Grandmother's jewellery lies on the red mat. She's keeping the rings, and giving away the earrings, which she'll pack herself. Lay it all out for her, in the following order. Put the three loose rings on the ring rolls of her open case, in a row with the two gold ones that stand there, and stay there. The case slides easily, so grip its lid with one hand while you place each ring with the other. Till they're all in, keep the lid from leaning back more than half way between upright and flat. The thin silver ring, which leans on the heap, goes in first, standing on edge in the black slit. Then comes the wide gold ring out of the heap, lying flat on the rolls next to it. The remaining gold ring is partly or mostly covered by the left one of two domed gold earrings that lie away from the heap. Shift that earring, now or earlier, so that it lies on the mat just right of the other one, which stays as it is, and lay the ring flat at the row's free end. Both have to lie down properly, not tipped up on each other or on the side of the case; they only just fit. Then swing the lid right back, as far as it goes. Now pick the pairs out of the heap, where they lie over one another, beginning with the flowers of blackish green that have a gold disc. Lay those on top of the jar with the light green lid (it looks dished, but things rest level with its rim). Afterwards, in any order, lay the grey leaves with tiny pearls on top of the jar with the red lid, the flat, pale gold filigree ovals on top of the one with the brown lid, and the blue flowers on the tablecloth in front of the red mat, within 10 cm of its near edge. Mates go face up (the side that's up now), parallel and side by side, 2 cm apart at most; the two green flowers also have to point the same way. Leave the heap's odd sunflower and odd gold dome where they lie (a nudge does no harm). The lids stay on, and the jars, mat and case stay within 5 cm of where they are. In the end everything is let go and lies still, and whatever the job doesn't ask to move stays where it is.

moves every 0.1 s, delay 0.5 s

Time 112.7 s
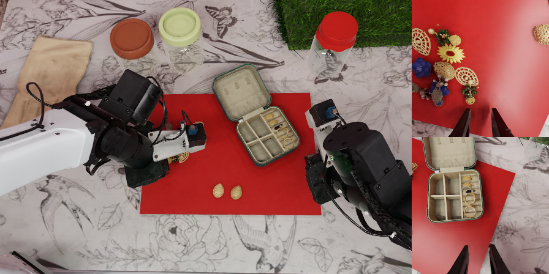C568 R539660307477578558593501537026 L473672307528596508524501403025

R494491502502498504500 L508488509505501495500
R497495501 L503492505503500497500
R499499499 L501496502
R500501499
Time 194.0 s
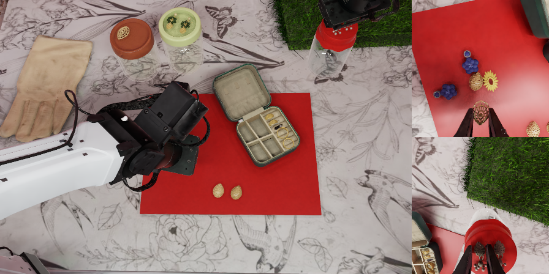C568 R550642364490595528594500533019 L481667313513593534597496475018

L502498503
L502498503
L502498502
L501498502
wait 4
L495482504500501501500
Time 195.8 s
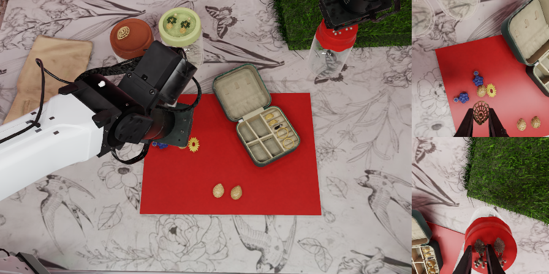C568 R550641363490596528595500533019 L479650323515591539596496474018

R447504477503514503500 L478510531492507503500
R449517481502514501500 L481516539495507502500
R451523483503513502500 L482517541495507501500
R449524486505512502500 L483516540495507500500
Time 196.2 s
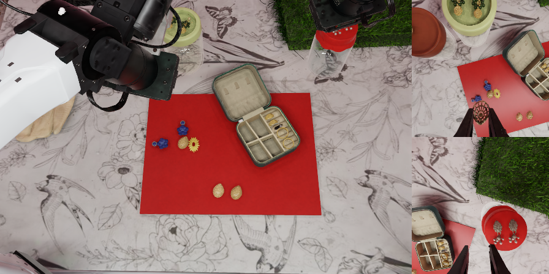C568 R542636356491595530596499529026 L475633333513592537595498470018

R447527487506512503500 L484514537496507500500
R445526488506511503500 L486515534496506500500
R441520490508511505500 L492514527497506499500
R437514493509511507500 L497514522499505498500
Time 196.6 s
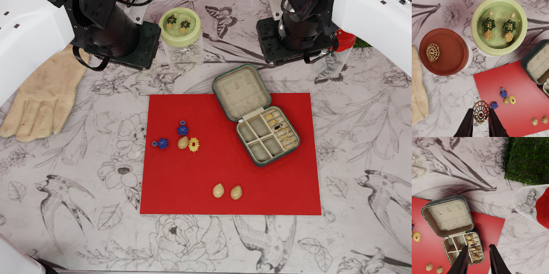C568 R524641345496596526598498522026 L467635345510594532594501467018

R437513493509511508500 L501514510498503498500
R436513493508511508500 L503511506498502498500
R444515494507510507500 L504507504498501498500
R451517495506510506500 L504505503499501497500
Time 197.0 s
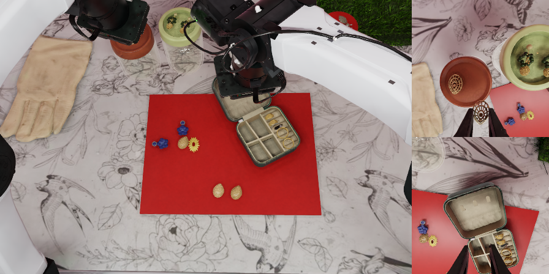C568 R509652336500597526599496515026 L462639360509595530593502464018

R465514500506508506500 L503503503
R473510505506507506500 L503502502
R481501509506505506500 L502503502
R484496511506503505500 L502503501
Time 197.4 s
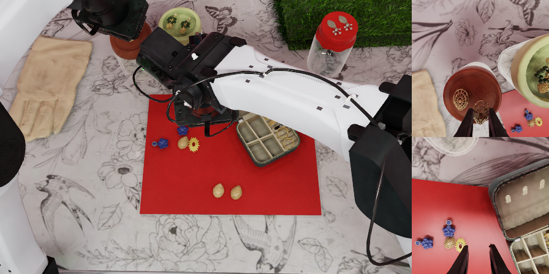C568 R489662328501596529600497508026 L461643363509596528592502461018

R486493511506502505500 L502503501
R486493510505501504500 L501503501
R486493509505501504500 L501502501
R487493509505500504500
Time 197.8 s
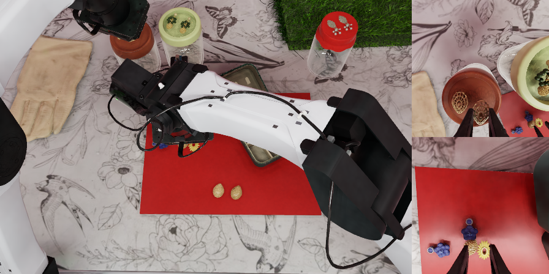C568 R483669325502596529600497503026 L461643363510595528592502461018

R489494507504500503500
R492496505503500502500 L500498501
R495497503
R498499501
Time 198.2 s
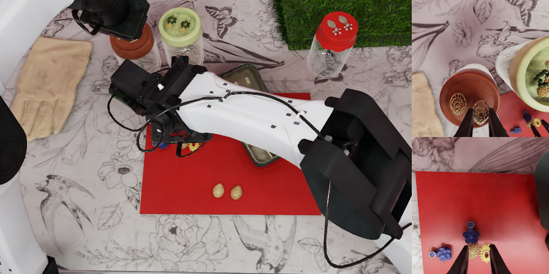C568 R483669326501595530600499500026 L461644363512595527592500461018

hold
hold
R502504499499500499500 L500502500499500501500
R502507498 L500504500
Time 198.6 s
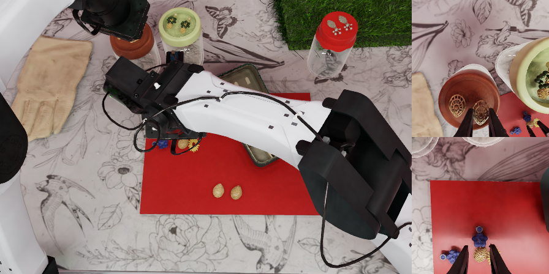C568 R480667328499594534600501500026 L461644364512595527592499461018

R502511498498500498500 L500506500
R502513498498500498500 L499507498
R503514498498500497500 L499507498498500501500
R502512498498500498500 L499506498
R501509499 L499506498
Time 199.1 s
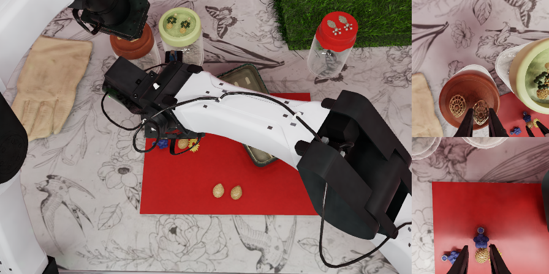C568 R480668328499594534600501500026 L462644364512595528592499461018

R500506499 L499505498
R500506500499500499500 L499504498499500501514
R500507499 L499503498499500501506
R500505499 L499503498
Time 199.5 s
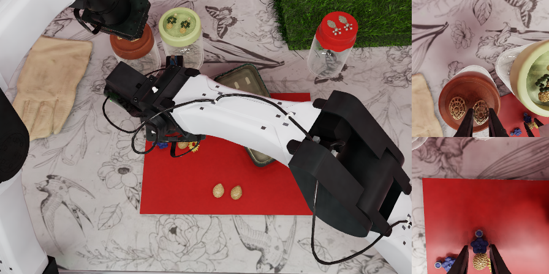C568 R480672327501594533600499500026 L462645364512595527592499461018

R501503498 L499503498
L499503498
L500503498
L500503498
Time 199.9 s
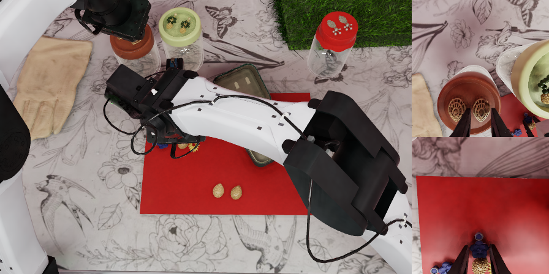C568 R480673328502595532600498500026 L462645364512596527592499461026

L500503498
L500502498
L500502498
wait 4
R501500500499500500495
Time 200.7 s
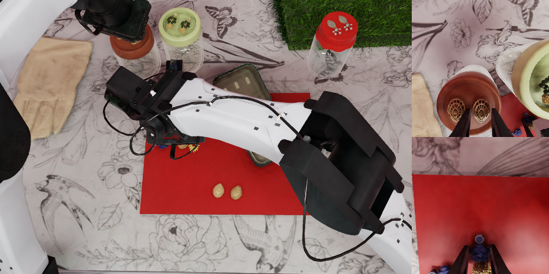C568 R480674327502595532600498500026 L462646364512596526592499461024

R501500500499500500495
R500500500499500500495
R500500500499500500495
R500500500500500500495
R500501500499500500495
R501502500499500500495
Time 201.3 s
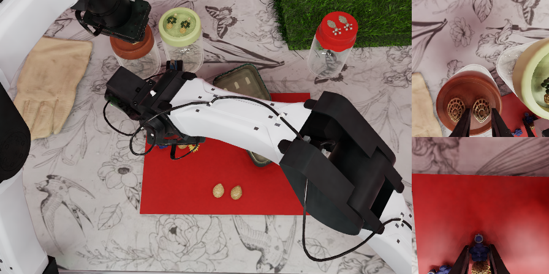C568 R480674327503595532600497500023 L461646364512596526592499461024

R500502500499500500495
R500501500500500500508
R498483501502500504500
R495465503504500507500
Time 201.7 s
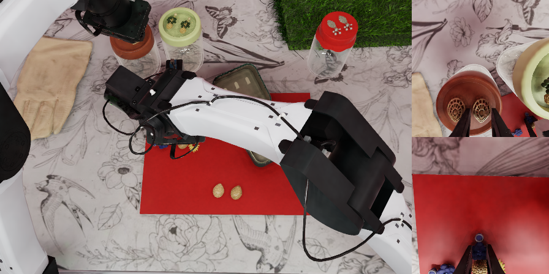C568 R480674327503595532600497500018 L461646364512596526592499461024

R500464500504500506500
R504464498503500506500
R505464498503500505500
R504468498503500505500
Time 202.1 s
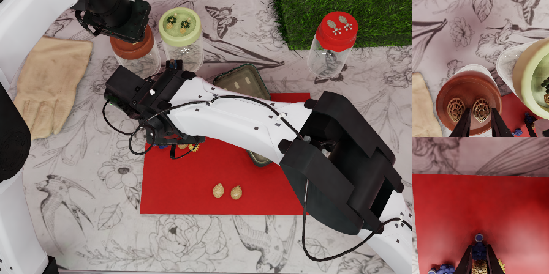C568 R480674327503595532600497500017 L461646364512596526592499461024

R499470501504500506500
R496470503504500506500
R496478503503500505500
R497484502502500504500
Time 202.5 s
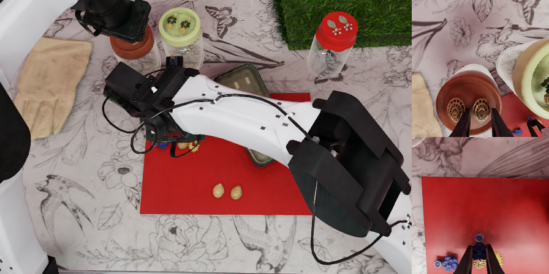C568 R480670327501594533600499500017 L461646364512596526592499461024

R497487502502500503500
R498490502502500502500
R498492502
R499495502501500501500
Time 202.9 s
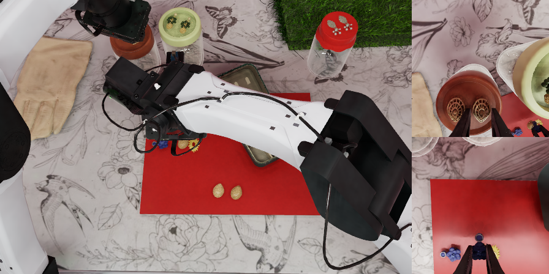C568 R481667327499594534600501500017 L461646364512596526592499461024

R499498502
R499500502
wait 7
R502501499
R502500499
hold
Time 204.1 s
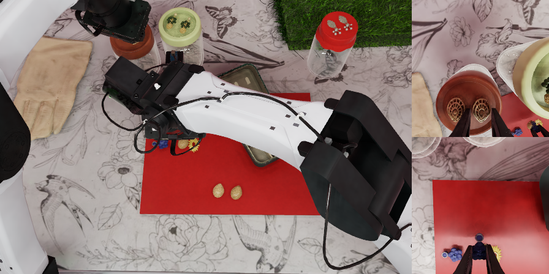C568 R480667327498594534600502500018 L461646364512596526592499461024

R500497500
R500497501
R500497501
R500497501
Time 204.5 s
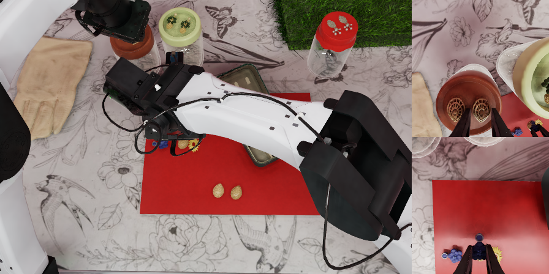C568 R480667327498594534600502500018 L461646364512596526592499461024

R499497500
R500497500
R500497501
R500497501
R500497500
R500497500
R500497500
R500497501
R500497500
R500497501
R500498500
R503488489500492501500
R505480476499483503500
R507478466500472503500 L500483500504500499500
R500480461500464504500 L500465500508500498500
R496488459501460504500 L501465491508503498500
R495496459501458502500 L501466483507507499500
R497501457500457502500 L504473469504516501505
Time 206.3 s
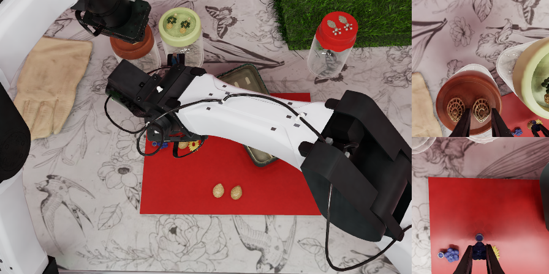C568 R482667325499594533600501503018 L461646364512596526592499461024

R496501456500456502500 L508482461501524502505
R497503453500456503500 L513488453499532503500
R497504451501455503500 L517489451500537503500
R498507449500455503500 L519495455502539502500
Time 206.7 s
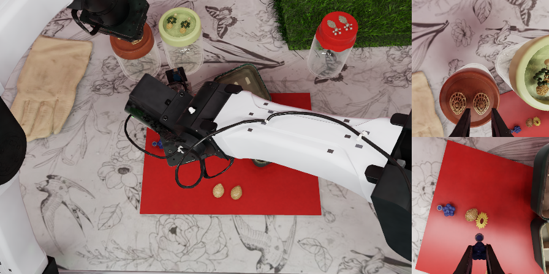C568 R487661313488594531594501533018 L461643362512595528592500460024

R499507448500456503500 L520502460504540502500
R498509451500460504500 L519517463504541502500
R499510453499463504500 L518528466504541501500
R498519462498472502500 L517534468504541501500
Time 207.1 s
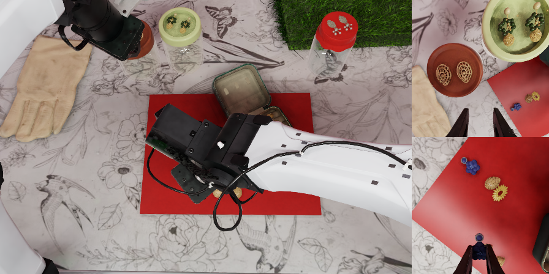C568 R490662298477595522570500571018 L462640348515596522578502438029

R499528470496479499500 L518534471505540500500
R497526482497488498500 L519530477506536498500
R497525491498493497500 L519526481507532497500
R491515496499496499500 L515524489505523497500
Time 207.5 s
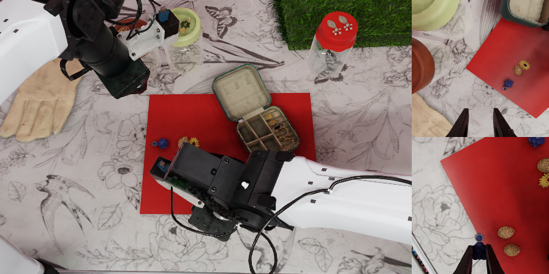C568 R493665285472595514541499591018 L465645334517598514553503415029

R487507498499497501500 L513523493503516497500
R488503498499497501500 L511512500503509496500
R488503498499497501500 L509507502502505496500
R489504498 L510498507502503496500
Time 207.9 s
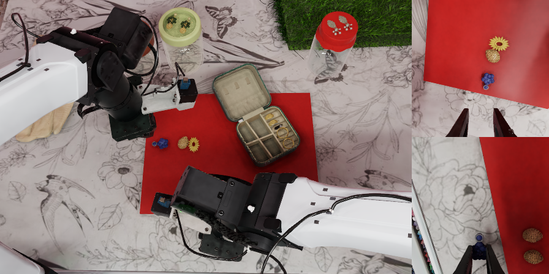C568 R494669278471595508524499597018 L467661321516599504519501402029

R491506497 L512492511503503495500
R492506497 L511493510502502496500
R492506497 L511493509502502496500
R493505497 L509495506501502496500
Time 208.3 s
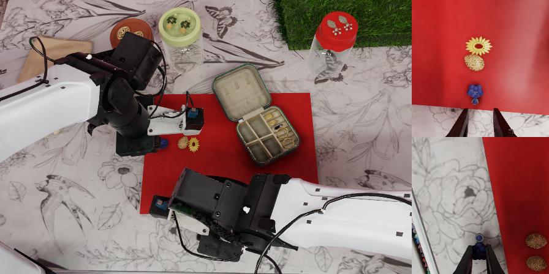C568 R493670278471595508523499597018 L468668318517599504504503400029

R495502498 L508496504501502497500
R497500498 L508496504501502497500
R498499498 L508496504501501497500
L507496503500501497500
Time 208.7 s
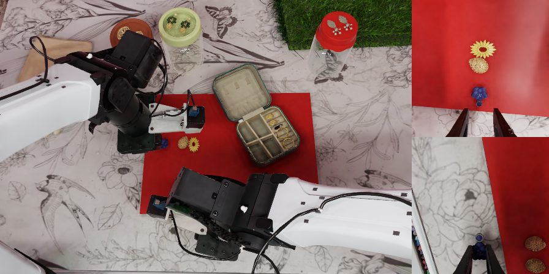C568 R492671278471595508522499598018 L469667319518598506502505400029

L505498502
L503499501
hold
hold
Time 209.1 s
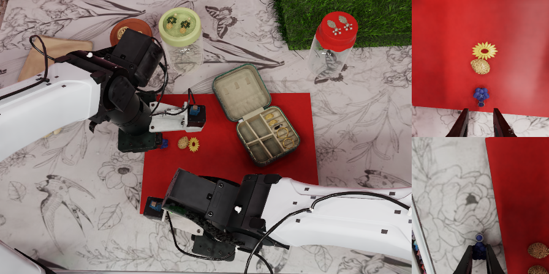C568 R491672278471595507521499598018 L470667320519598506502506400029

hold
hold
R500502500 L500504500499500501500
R500504500 L500508499498500501500
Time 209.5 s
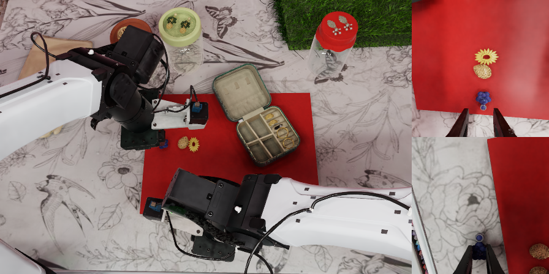C568 R491672277470595507520500598018 L471666320521598506501506400029

R500505501499501499500 L499512498497500502500
R501506500 L499513498496499502500
R501506500 L499511499497499502500
R501505501499501498500 L500509500497499501500
R500505501 L500508500498499501500
R501505501 L500506500
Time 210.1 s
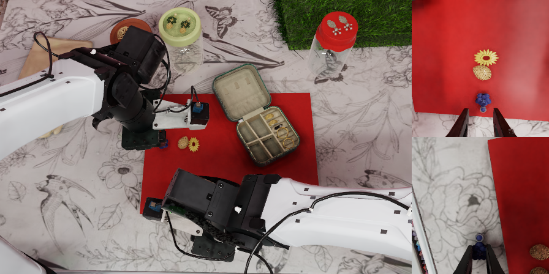C568 R490672277470595507520500598018 L471668320520598504501503400029

R502504500 L500506500498499501500
R502502500 L500506500
R502502500500501499514 L500505500
R502502500500500499508 L499503499
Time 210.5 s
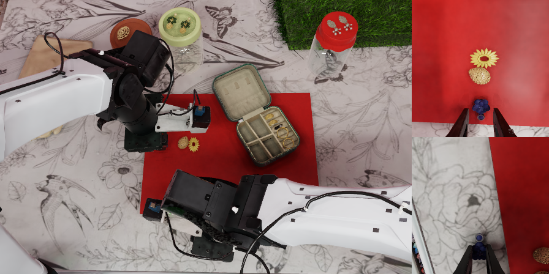C568 R490673277471596506520500598018 L471671320518598501501500400029

R502502500
R502502501
R502502500
R502502501
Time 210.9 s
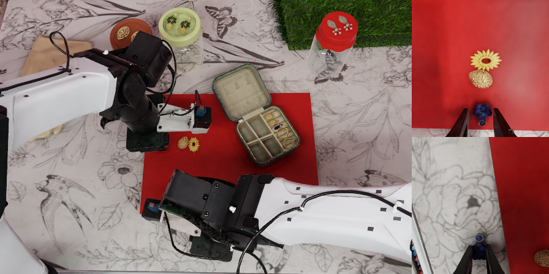C568 R490674277471596506520500598020 L472673320518598499501499400029

hold
hold
hold
hold
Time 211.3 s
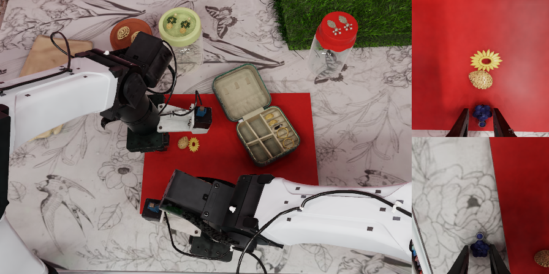C568 R490674277472596506520500598026 L472673320518598499501499400029

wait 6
L500502498
L500503497
L500502498499500501495
L500501498499501501495
L500500499500501501495
L501499499500501500495
L500499500500501500495
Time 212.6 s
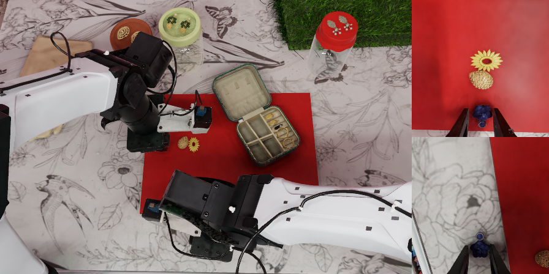C568 R490674277472596506520500598026 L472673320518598499502499400029

L500499500500501500495
L500499500500500500495
L500499500500500500495
L500499500500500500495
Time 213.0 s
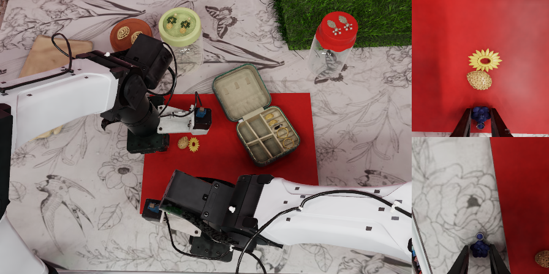C568 R490674277472596506520500598026 L471674320517598499502498400022

L500499500500500500495
L501489502503500499508
L502479503506500497500
L499477498507500497500
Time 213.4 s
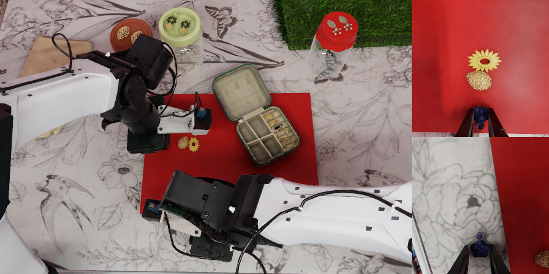C568 R490674277472596506520500598026 L471674320517598499502498400017

L496477493507500497500
L496482492505500498500
L497485495505500498500
L502485504506500498500
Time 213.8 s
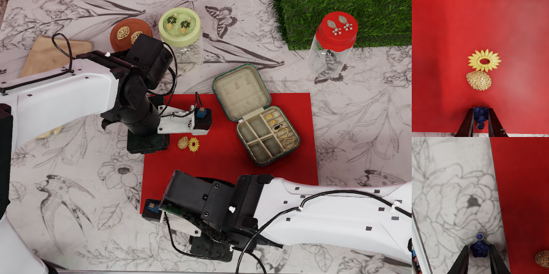C568 R490674277472596506520500598026 L471674320517598499502498400017

L504483509507500497500
L504488509505500498500
L503493508503500499500
L502496507
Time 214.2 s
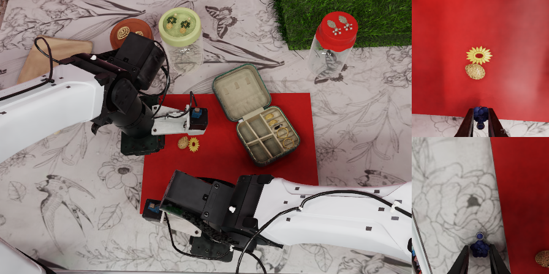C568 R490674277472596506520500598026 L471668318520598504502503400017

L502499506501500500500
L501500505
L501499505
L501498505
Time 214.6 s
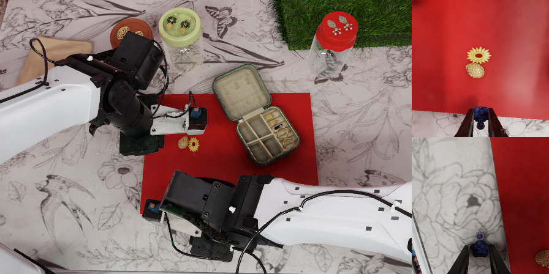C568 R490674277472596505520500598026 L471666318521598505502505400017

L501497505
L501497505
L501497505
L501498505
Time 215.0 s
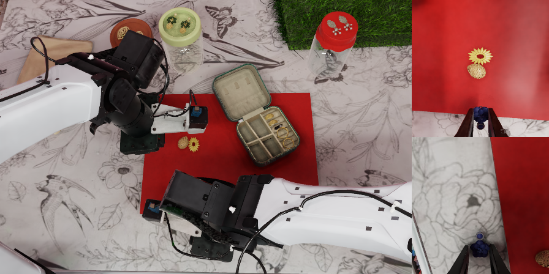C568 R490674277472596505520500598026 L471667318521598504502504400017

L501499503
L500500502
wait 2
R498487500501500504500
R497474501502500507500
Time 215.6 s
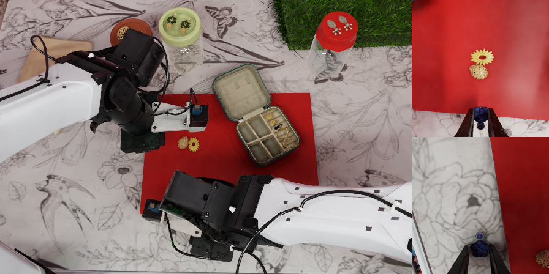C568 R490674277472596505520500598026 L472666319521598505502505400017

R511472500502502505500
R524471500501504504500
R540471505500510502500
R550473511499514500500
R556472517499519499500
R559472518499520498500
R560476517497521498500 L500498480500502502500
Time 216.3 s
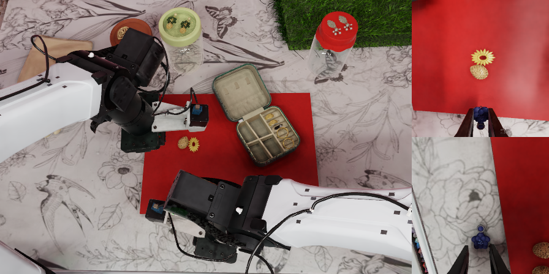C568 R493671276471595506520500598026 L472666319521598505502505400017

R561479516495522498500 L500496461499503504500
R562483517495522498500 L507494442498506503500
R562484518495522497500 L512490436498506502500
R557480521497521499500 L518492438499505500500
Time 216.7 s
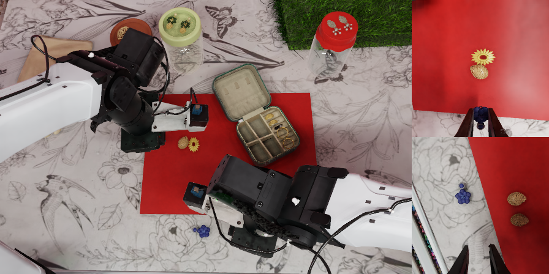C568 R511663280472596510536501593026 L471666319521598505502505400017

R553475524498520500500 L520497440500503499500
R546476520499516500500 L519502439499502499500
R538476518500512501500 L519504440499501499500
R522484511501506500500 L518506447500499498500
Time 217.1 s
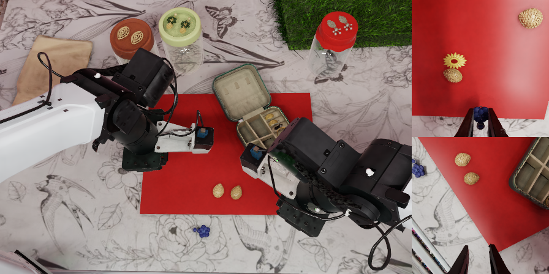C568 R529658287478597514557501582026 L474666308518598504494505400017

R511491505500501499500 L516508454500498498500
R500491506502499500500 L509515468499496500500
R495490509505498502500 L505520479499495503500
R494489510505499502500 L508516491498494502500
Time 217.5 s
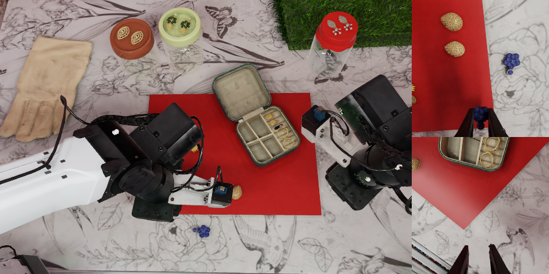C568 R548654295486598515577501564026 L480665287518598500483504402017

R495489510506499502500 L511511496497495501500
R495489510505500502500 L510503499498497499500
R495489510505500503500 L510497500499498497500
R495489509505500503500 L508496499499499497500
